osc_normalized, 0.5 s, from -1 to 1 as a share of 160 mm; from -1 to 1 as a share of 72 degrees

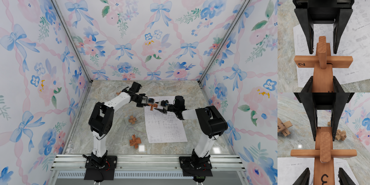R 375 -74 100, 32 91 -25, 90 -21 38, 45. L 379 -11 125, 11 -73 -68, -90 22 -38, 27. Camera -123 67 879, 63 0 -78, 0 -100 1

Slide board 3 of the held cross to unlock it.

[0.000, 0.000, 0.000, 0.000, 0.000, 0.000, 0.64, 0.000, 0.000, 0.000, 0.000, 0.000, 0.000, 0.63]
